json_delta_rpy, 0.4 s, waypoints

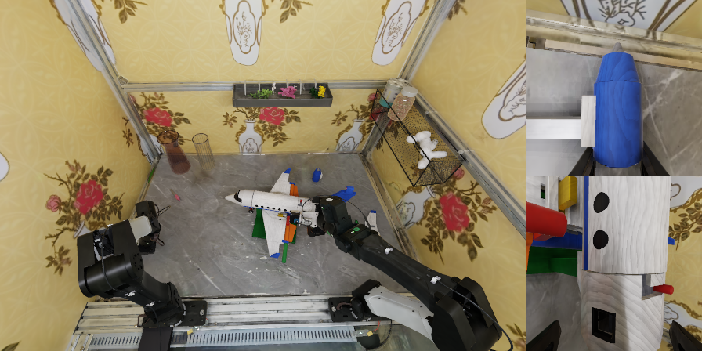R 299 -170 149, 75 24 -62, 65 -11 75, 92. L 230 485 22, 2 52 -85, 99 12 10, 36. Camera -109 17 849, 64 -1 -77, -2 -100 0

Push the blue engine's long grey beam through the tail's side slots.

{"right": {"position": {"x": 12.2, "y": 7.7, "z": -2.0}, "rotation": {"roll": 1.6, "pitch": 0.6, "yaw": 0.2}}, "left": {"rotation": {"roll": -0.5, "pitch": -0.3, "yaw": 0.0}, "grip": 0.24}}
